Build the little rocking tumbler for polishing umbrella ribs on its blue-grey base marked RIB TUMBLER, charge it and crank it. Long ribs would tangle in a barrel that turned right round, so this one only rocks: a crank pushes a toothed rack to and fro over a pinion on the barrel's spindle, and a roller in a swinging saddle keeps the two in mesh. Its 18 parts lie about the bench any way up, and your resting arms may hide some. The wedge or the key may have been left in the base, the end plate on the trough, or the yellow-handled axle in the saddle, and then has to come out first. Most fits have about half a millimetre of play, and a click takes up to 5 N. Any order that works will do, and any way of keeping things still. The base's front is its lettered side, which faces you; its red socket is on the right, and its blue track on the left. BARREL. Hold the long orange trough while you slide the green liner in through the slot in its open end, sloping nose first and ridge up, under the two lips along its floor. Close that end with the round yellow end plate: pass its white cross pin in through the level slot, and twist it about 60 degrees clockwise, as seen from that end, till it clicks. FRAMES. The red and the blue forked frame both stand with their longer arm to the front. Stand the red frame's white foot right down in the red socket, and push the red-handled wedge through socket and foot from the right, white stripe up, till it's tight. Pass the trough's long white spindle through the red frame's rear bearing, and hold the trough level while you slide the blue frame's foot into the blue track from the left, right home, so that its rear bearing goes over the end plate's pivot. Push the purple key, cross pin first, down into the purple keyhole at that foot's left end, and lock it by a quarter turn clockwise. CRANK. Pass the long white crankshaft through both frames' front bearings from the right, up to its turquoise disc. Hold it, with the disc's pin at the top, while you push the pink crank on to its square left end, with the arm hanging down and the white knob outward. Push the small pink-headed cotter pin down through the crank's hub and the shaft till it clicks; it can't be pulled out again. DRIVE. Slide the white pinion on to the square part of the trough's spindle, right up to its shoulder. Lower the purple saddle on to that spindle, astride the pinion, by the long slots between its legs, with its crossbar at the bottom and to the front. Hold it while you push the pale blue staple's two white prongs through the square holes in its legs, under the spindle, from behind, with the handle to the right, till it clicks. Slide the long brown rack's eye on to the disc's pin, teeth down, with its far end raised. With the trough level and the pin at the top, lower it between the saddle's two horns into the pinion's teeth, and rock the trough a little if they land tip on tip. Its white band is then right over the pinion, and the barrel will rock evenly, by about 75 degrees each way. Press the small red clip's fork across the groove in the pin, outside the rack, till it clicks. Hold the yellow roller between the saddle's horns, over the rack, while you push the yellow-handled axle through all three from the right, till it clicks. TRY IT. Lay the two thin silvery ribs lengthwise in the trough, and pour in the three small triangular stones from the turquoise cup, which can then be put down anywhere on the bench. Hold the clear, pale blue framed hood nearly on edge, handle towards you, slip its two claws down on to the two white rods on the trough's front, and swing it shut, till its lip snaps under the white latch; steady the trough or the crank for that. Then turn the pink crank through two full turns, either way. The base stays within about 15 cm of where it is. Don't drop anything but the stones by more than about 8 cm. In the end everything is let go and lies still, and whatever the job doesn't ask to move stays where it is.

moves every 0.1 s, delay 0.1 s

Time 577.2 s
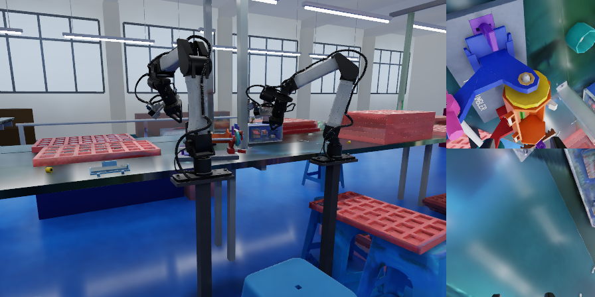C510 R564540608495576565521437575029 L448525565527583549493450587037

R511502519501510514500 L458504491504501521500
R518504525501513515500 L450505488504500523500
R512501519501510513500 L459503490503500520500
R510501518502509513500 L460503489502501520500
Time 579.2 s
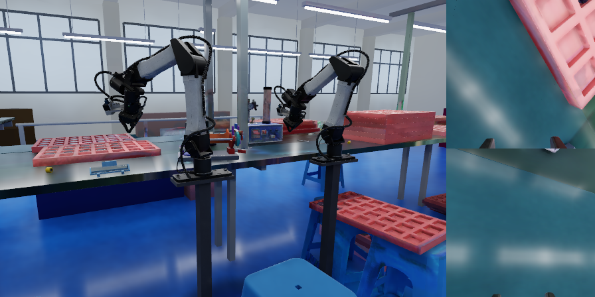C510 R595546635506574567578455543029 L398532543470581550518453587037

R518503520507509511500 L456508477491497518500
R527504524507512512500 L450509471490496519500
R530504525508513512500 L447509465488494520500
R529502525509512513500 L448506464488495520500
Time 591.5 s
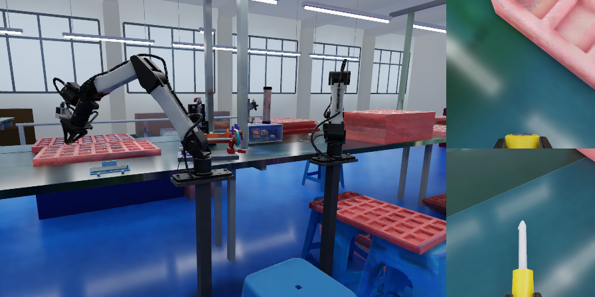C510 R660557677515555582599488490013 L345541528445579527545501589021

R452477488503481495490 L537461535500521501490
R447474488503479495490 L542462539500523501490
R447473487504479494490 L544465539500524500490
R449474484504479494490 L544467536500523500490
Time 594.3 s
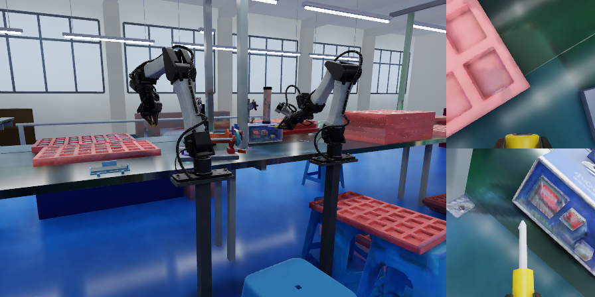C510 R571542635435548558538454580013 L420530584512584553599496484021

R470492458506480499490 L562488504503523494490
R471492456506480499490 L563487503503523494490
R474492458506480499490 L560487501503522494490
R475492457507480500490 L561487500503522493490
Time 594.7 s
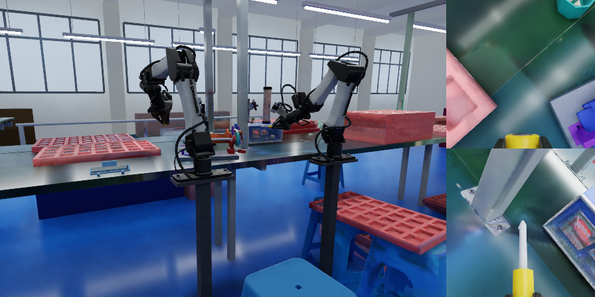C510 R561540625426547548522449583013 L434530589523584550594495465021

R477493456507480500490 L562487499503522493490
R478494456506480500490 L559487498503521493490
R478491457507480501490 L561487498503522493490
R479491457508480501490 L562487496502523492490
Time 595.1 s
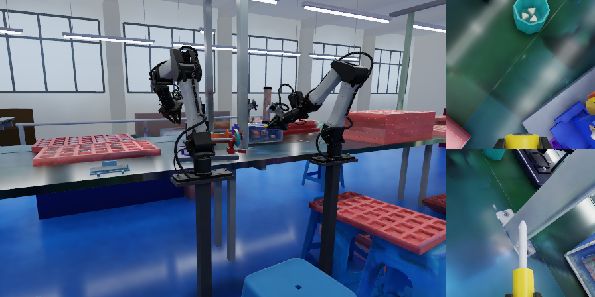C510 R553539615419545537507445583013 L447529592533582546586494449021

R480491458508481501490 L559487495502522492490
R480492459507482502490 L559487495502522492490
R480492461507483502490 L559487495502522492490
R482492465507484502490 L556488494502521492490
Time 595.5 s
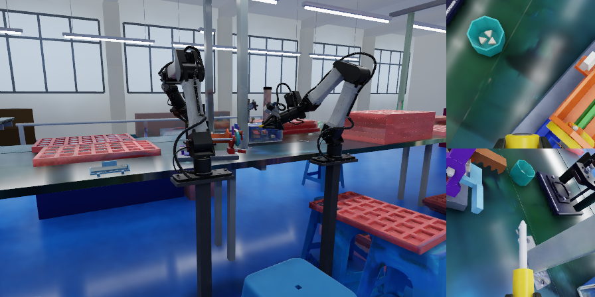C510 R546538604414544526493440580013 L462528594543581540575493434021

R482492472505488503490 L558489493501521491490
R482491479504492503490 L558491491501522490490
R482491484503494504490 L555492490500521490490
R483488491504497504490 L556492488499521490490
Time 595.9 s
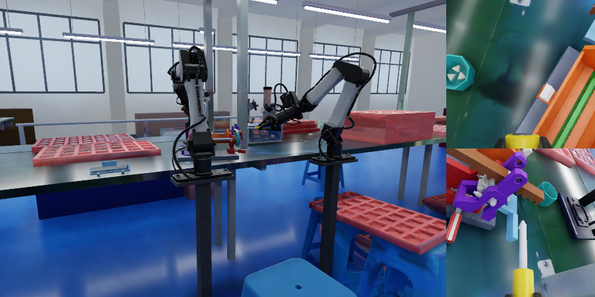C510 R540540596413546516482440578013 L476526595552579534561493421021

R483483497504499506490 L557491487499522490490
R483480500504500506490 L555490486499521490490
R486477502504500507490 L556489484499521489490
R490477503504500507490 L556488483498521489490
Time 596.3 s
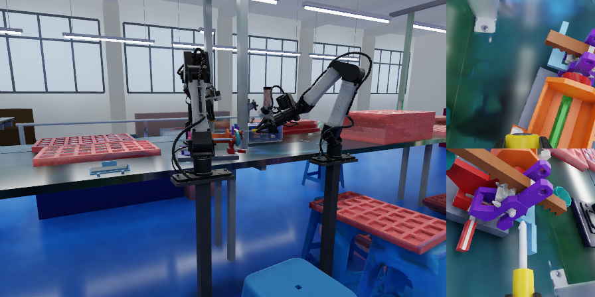C510 R537542594413548514479440578013 L490525595560576525545493411021

R494478502504500507490 L552488483497520489490
R494479501503500507490 L551487484498520489490
R494479501503500507490 L548488483498519489490
R494479501503500507490 L544489483498517490490
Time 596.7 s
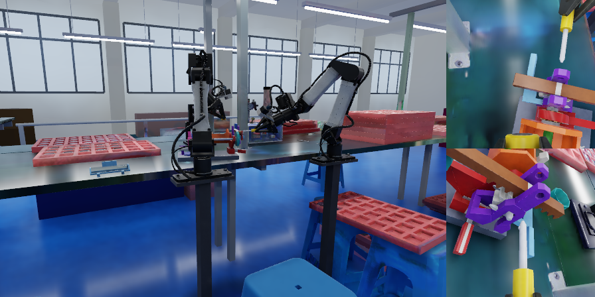C510 R536541594413547514480440577013 L503523595566574515529494405021

R494479501503500507490 L534490484497513491490
R495479501503500507490 L528496484497511492490
R495481502503500506490 L523501485497509492490
R497483502503500505490 L522504486497508492490
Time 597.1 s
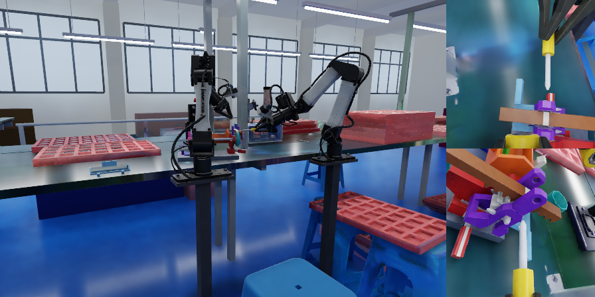C510 R536540594412545514481439577013 L510523595568572511520495402021

R498487501502500504490 L520504487497507493490
R499492500502500503490 L516507486495506493490
R500497499 L513509486495505493490
L512511485494504494490
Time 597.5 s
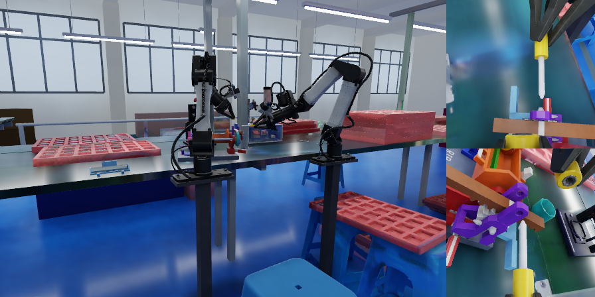C510 R535536594410541516484436575013 L512524594569572509518495402021

R501502499 L511512485494504494490
R501503499 L511510486495504494490
R501503499 L511507487496504494490
R501503500 L511505487496504494490
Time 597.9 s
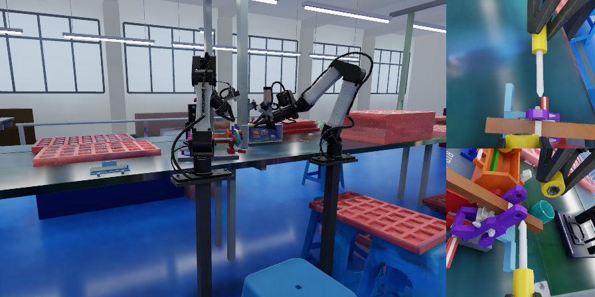C510 R534536594410541516484436575013 L512527593569572507518492402021

R502503500 L511502488497504494490
R502503500 L511501488497504494490
R501503500 L511501487496504494490
R501503500 L511501487496504494490
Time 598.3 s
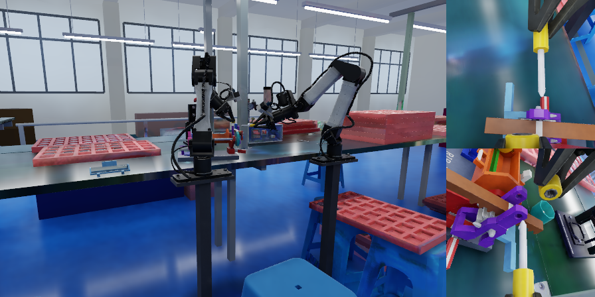C510 R534536594410541516484436575013 L512528593570571507517493402021

R501503500 L510499489497503495490
R501503500 L508498491497502496490
R501503500 L504497493498501497490
R501503499 L502497495
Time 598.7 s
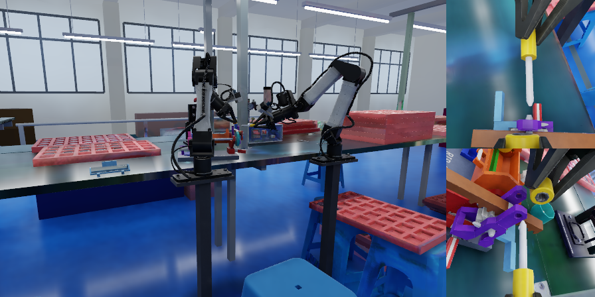C510 R534536594410541516484436575013 L515528592573568504514490401021

R501503500 L500498496
R501503500 L499498497
R501503499 L499497498
R501503499 L499497498
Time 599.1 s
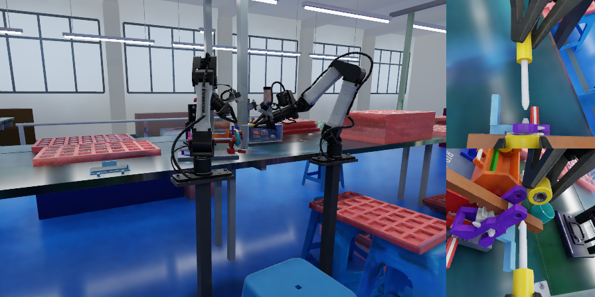C510 R534536594410541516484436575013 L515528591574568503514489402021

R501503499 L498498499
R501503499 L499498500
R501502500 L499497500
L499497500
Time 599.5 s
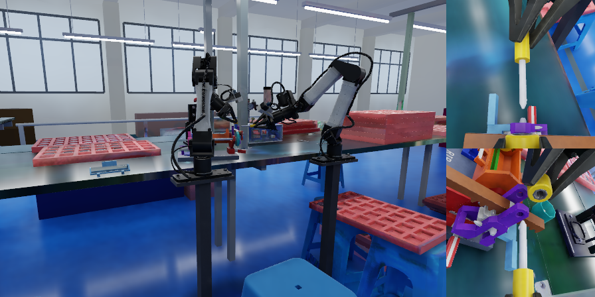C510 R535536594410541516484436575013 L515528591574568502514488402021

L499498500
L499498501
L499498501
L499498500
L499498501
L499498501
L499498501
L499498501
R498501500498500500490 L499499499498500499490
R497501500496501500490 L499500498495500497490
R496502500495502500490 L499501500494501496490
R495502501495502500490 L500503503494501494490
R494502501495502499490 L500508506496501495490
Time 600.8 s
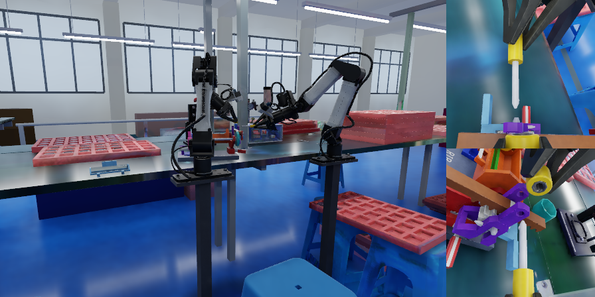C510 R535537594411542515484438577013 L515525589574567501513487402021

R493501502495502500490 L498516507495500497490
R493498502496501500490 L498519507496500498490
R493497503 L499518506496500498490
R494494503 L499519506497500498490
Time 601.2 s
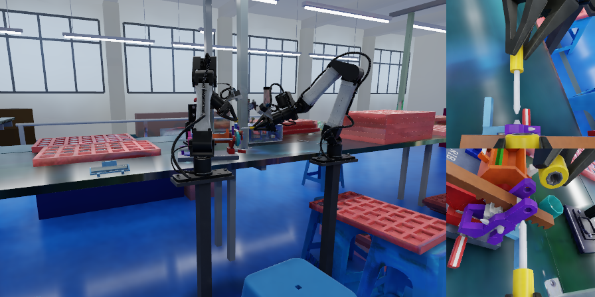C510 R534539594411544514484441579013 L515526590575566500513485402021

R494493503 L499521505497500498490
R494492503 L499523505497500498490
R494492503 L499525505497500498490
R494493502 L499524506
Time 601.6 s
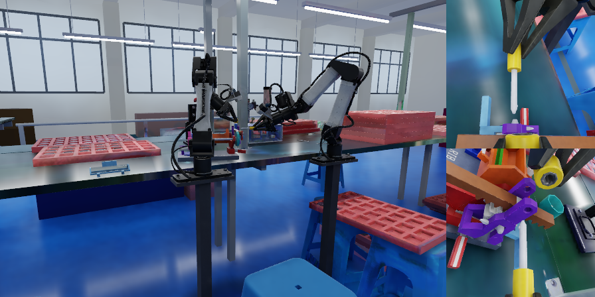C510 R534538594411543515484441579013 L515528589575566499513484402021

R496496501 L499524507
L499523506
L499521506498500498490
L499519506
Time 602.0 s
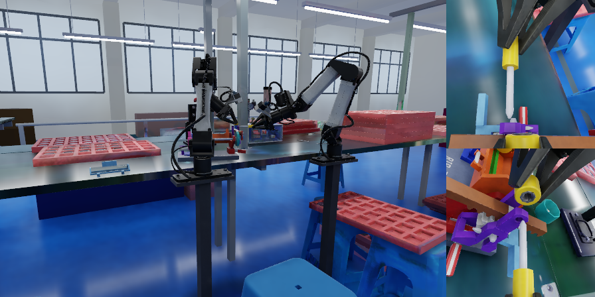C510 R533537594411542514485441580013 L515530588575566498513483402021

L499517507
L499517507
L499517507
L499517507
L499516505
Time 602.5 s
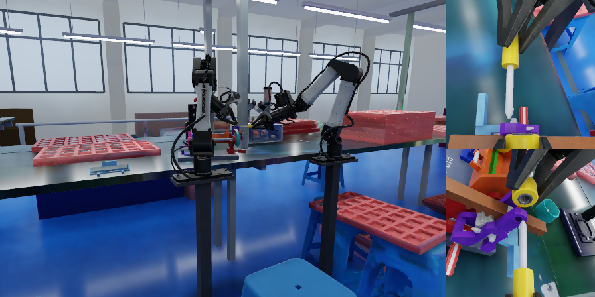C510 R533537594411542515485441580013 L515531589576565498513483402021

L500512503
L501506501
hold
hold
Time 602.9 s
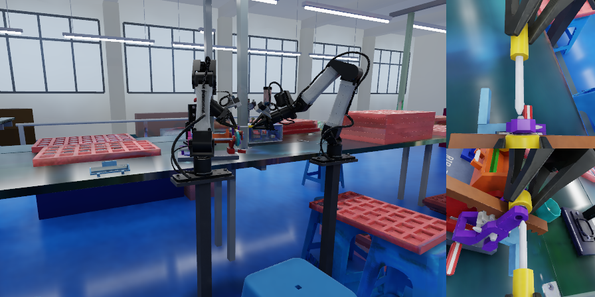C510 R533537594411543514485442580013 L515534590576565497513481403021

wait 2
R499499500
R497499500501501501490
R494498499
R492497498
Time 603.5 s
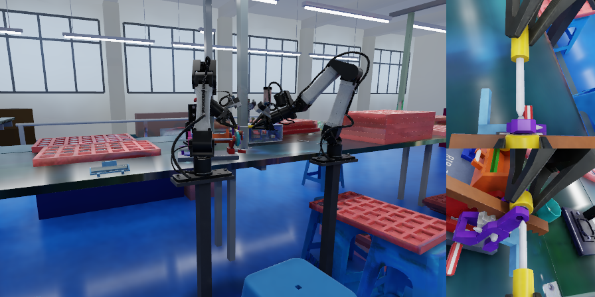C510 R532538594411544514484442580013 L515534590576565497512481403021

R492494500501500503490
R491493501501500503490
R490494500501500503490
R491494499502500503490
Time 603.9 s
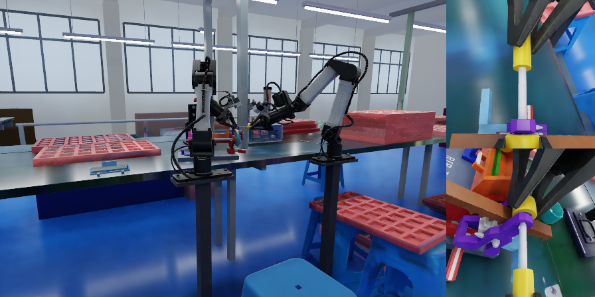C510 R530538593411544514484442580013 L515534590576565497513481403021

R491495499502500503490
R490495500501500503490
R490495499501500503490
R490495498501499503490
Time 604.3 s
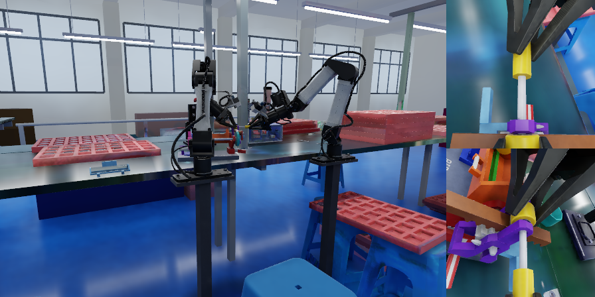C510 R528537593411544515485442580013 L514535590576565498513481403021

R490496498501499503490 L502499500
R490496498501499503490 L502498500
R489496498501499503490 L502498499
R490496498 L502498500
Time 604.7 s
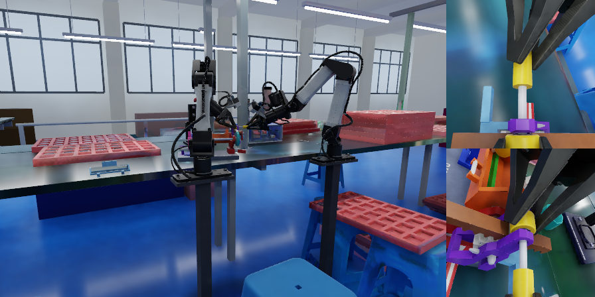C510 R526537593411544515485441580013 L514535590576565498513481403021

R491496498 L502498500
R490496497 L502498500
R488495497 L502498500
R488495497 L502498500
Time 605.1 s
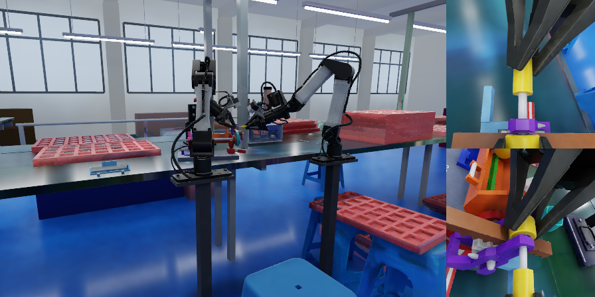C510 R524537593412544516485441579013 L514535591576565498514482403021

R500500500500500500490 L503498499
R500500500 L503498498
L503498498
L503498498
L503498498499500499514
L503498498500500499514
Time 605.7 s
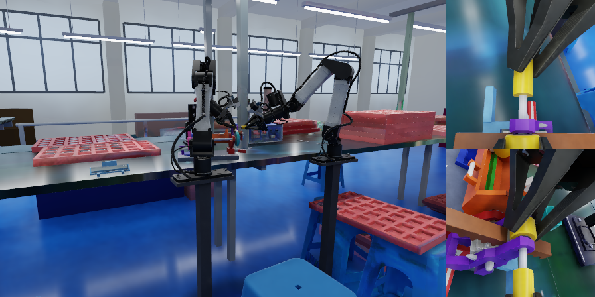C510 R524537593412544516485441579013 L514535591576565498514482403022

L502498498500500499512
L496502500
L491504501500499504500
L491504501500498504500
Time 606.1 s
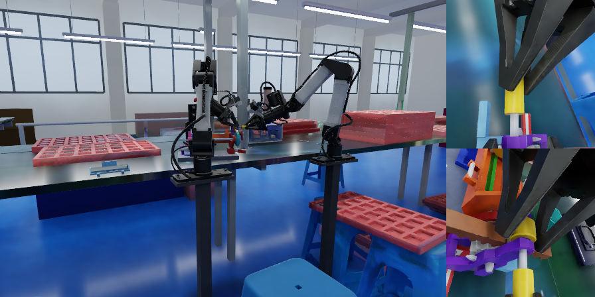C510 R524537593412544516485441579013 L517533590578562497511481402033

L492504501500499504500
L493504501500499504500
L494504500500499504500
L495503500500499503500
L496502500
L497501500
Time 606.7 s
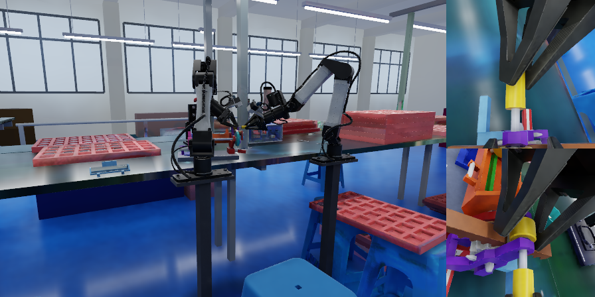C510 R524537593412544516485441579013 L516534590577564497512482402033

hold
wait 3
R498498498
R497496496500499502490
R496495496
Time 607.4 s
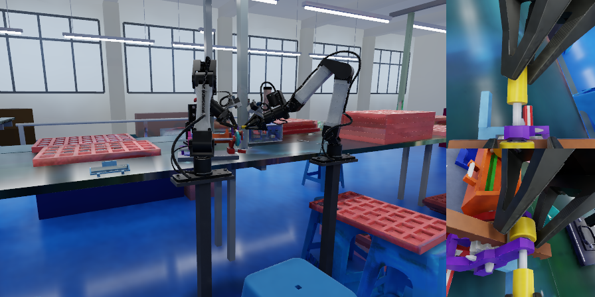C510 R524537593412544516485441579013 L515535590576565497512481403033

R495493494 L500498500
R494492494501499503490 L500498501
R493492495501499503490 L500498501
R492493497
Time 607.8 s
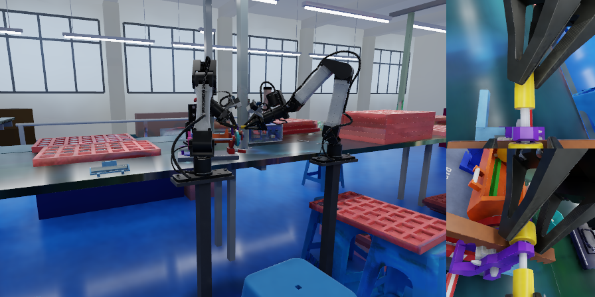C510 R523537592411544514484442580013 L515535590576565497512481403033

R489493497 L501498500
R487493496501499503490 L501498501
R486492492501498503490
R500500500500500500490
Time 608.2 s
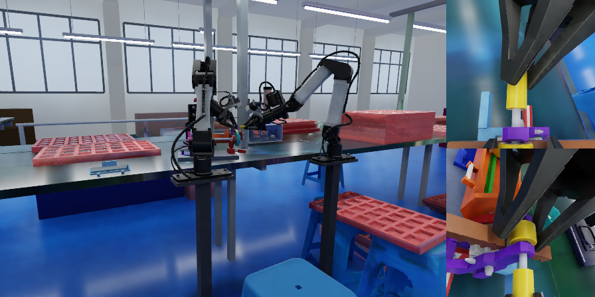C510 R523538593412545517486441579013 L515535590576565497512481403033

R500500500
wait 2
R500500498
R500500497500501500490
R500499495
R500499493500500501490
R499497492500499502490
R498495490500498502490
R496492489501497503490
R494490488501497504490
R493488487501496505490
R493488487501496505490
R491486486501495506490
R489484485501494507490
R489483484501494507490
R487483485501494507490
R486483485501495507490
R485482485501495507490
R484483485501495507490
R483483484501495507490
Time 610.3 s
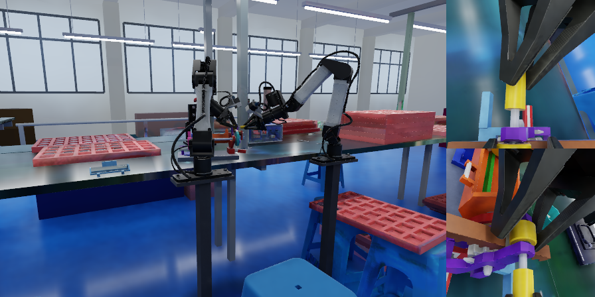C510 R523538593412545518486441579013 L515535590576565497513481403033

R500500500500500500490
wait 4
R500500497
R501500496500501500490
R501499494
R501499492
R501498492500500501490
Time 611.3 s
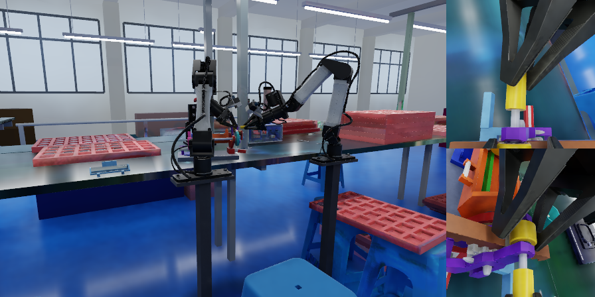C510 R523537593413545519486440579013 L515534590576565498513482403033

R500497491
R499494491500498503490
R497492490500497504490
R496489489501497505490
R496489489501497505490
R494486488501496506490
R493483487501495507490
R491481486501495508490
R491481486501495508490
R490478485502494509490
R488476484502493510490
R487473484502493511490
R487473484502493511490
R485470483503492512490
R484468482503491513490
R484467481503491513490
R483465481503491514490
R482464480503491514490
R482464481503491514490
R482465481503491514490
R482465481503491514490
R482465481503491514490
R482465481503491514490
R482465481503491514490
R482465481503491514490
R482465481503491514490
R482465481503491514490
R482465481503491514490
R485471484503493511490
R489477487503494508490
R491482489502496506490
R494486491502497504490
R496490494502498502490
R499494496501499500490
R499494495
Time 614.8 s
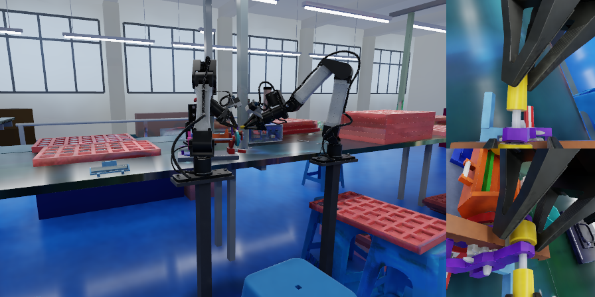C510 R523537593413545519486440579013 L515534590576565498513482403033

R501497497501500498490
R502500499501501497490
R503501500501501497490
R503500498
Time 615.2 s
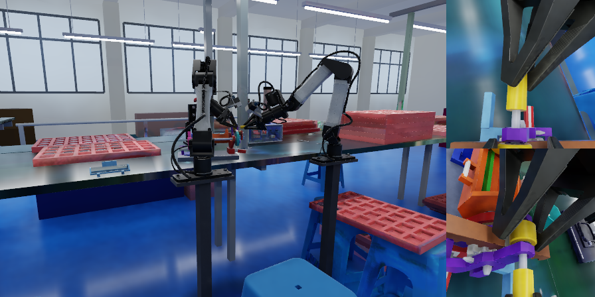C510 R523537593413546519486441579013 L515534590576565498513482403033

R503499496501501499490
R503499494
R503499493
R503499491
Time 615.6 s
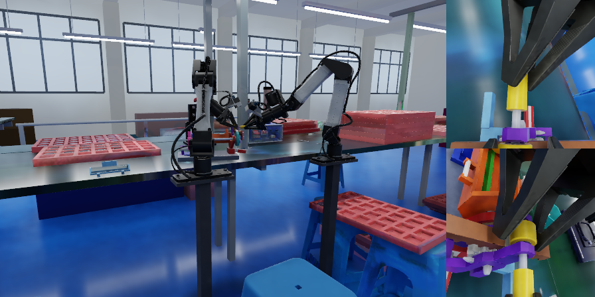C510 R523537593414546519486441579013 L515534590576565498513482403033

R503499490
R503499490
R503499491
R503500492
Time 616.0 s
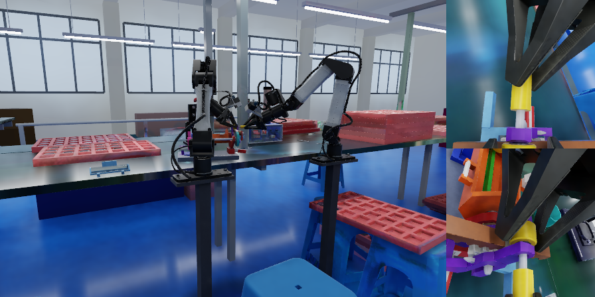C510 R523537592414547520486440579013 L515534590576565498513482403033

R503500492
R503500492
R503500492
R503500493
R503500492
R504499493
R506499493
R506499494
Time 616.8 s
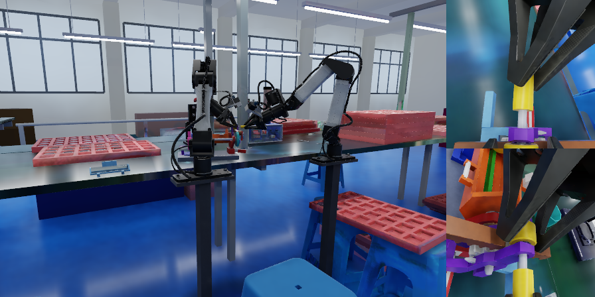C510 R523537592414547520486440579013 L515534590576565498513482403033

R506500496
R505500497
R505500497
R505500497
R505500497
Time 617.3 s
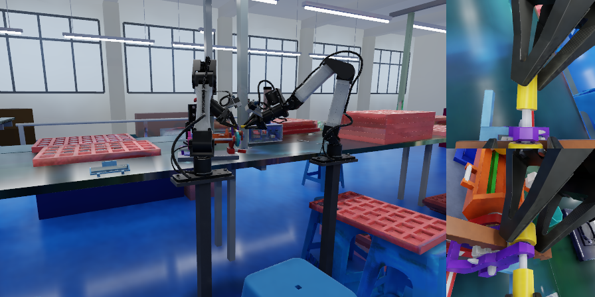C510 R524537591414547520486440579013 L515534590576565498513482403033

R504500497
R503499499
hold
hold
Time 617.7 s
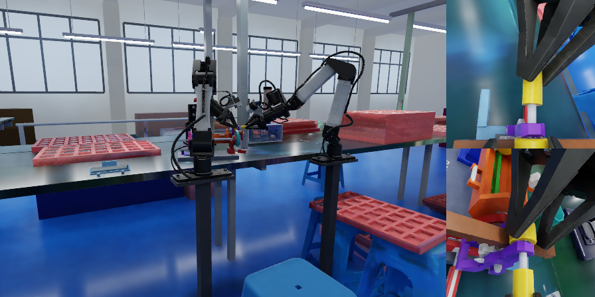C510 R525537590414547520485441579013 L515534590576564497513481403033

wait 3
R498496501501499502490
R497493501501499503490
R496491501502499504490
R495488500503498505490
R494485501503498506490
R493483501503498507490
R492481500505498508490
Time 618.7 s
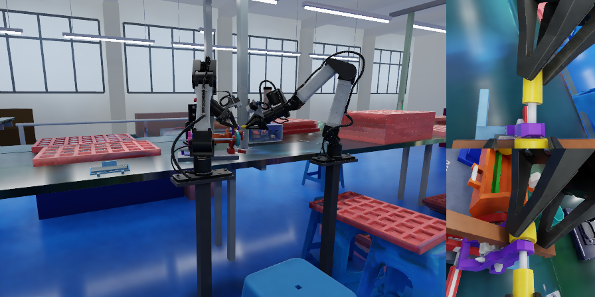C510 R525537590414547520486441579013 L515534590576564497513481403033

R490478500506498509490
R489475501507498510490
R488473501508498511490
R488471501509498511490
